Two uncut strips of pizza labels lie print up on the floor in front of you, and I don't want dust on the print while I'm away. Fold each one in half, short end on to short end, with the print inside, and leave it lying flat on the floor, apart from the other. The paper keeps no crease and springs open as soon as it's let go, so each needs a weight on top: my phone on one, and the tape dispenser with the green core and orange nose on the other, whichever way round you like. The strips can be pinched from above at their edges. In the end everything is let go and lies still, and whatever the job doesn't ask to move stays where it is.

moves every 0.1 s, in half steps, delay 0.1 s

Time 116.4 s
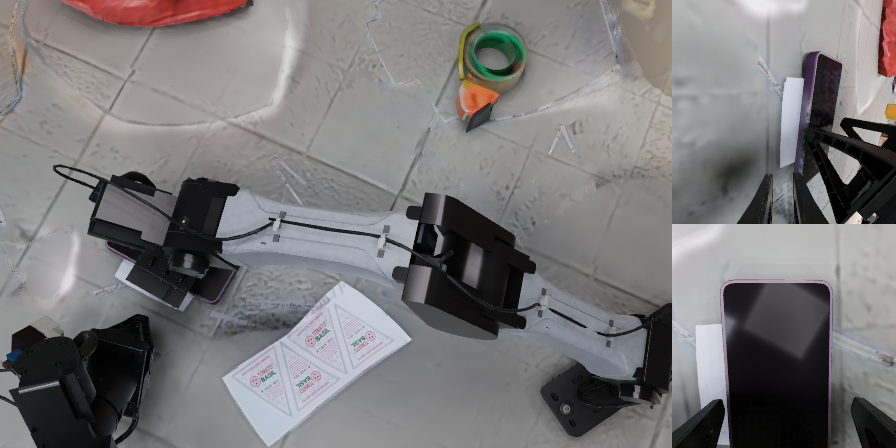C574 R452734312473595518548497588092 L444729288511570570525430567017

R529430540497528512495 L543442525493516515505
R553444551495530508494 L551464523491512513505
R562428559495532511500 L551474521490510512500
R557410560496532517500 L550476522491508511500
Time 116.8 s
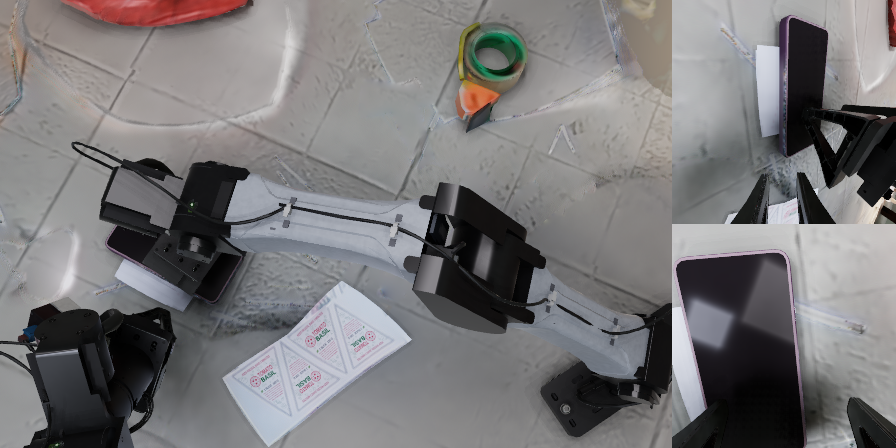C574 R460734316480597517557497582085 L452723288514578561536438570022

R555408554498530518500 L550478522491506511500
R555416552499530516495 L553484522489504510500
R559426549499530513495 L553492522486502507500
R560430550498530511495 L551498521484502506505
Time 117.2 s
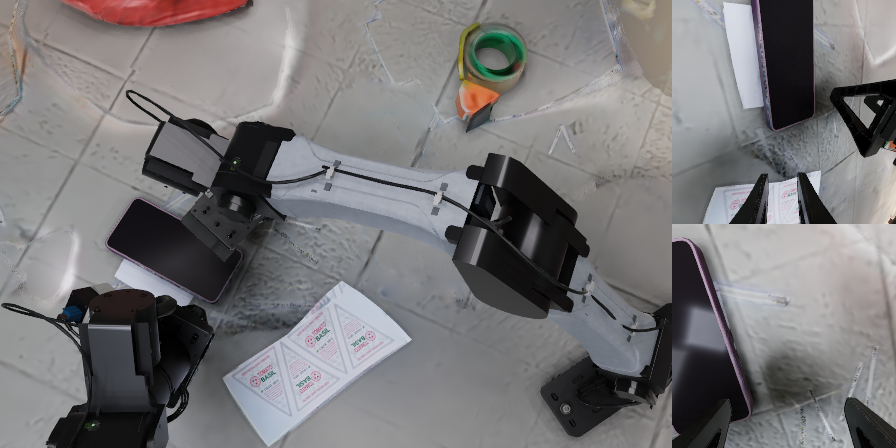C574 R473729324484597517568498574081 L462720288514583554546446571023

R561430553498530511500 L552500519484500506505
R564430553498528511500 L555498518484502506500
R565430551498528511500 L556498519484502506500
R566432549498528511495 L557498522484500506500
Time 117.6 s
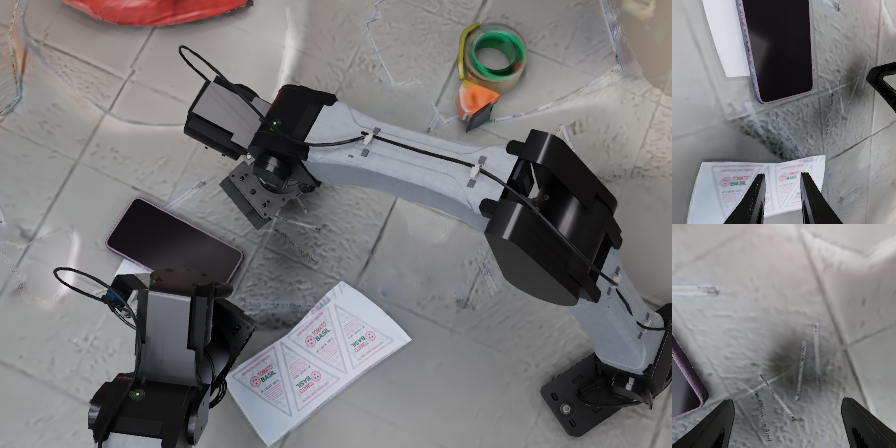C574 R485727331489598516577498564077 L472720288513589544552456573027

R565434546498528511495 L558500521484500506500
R567436548499528509495 L560502522486500507500
R567438548501528510500 L561502520486502507500
R566438549502528508500 L561502520484502506506
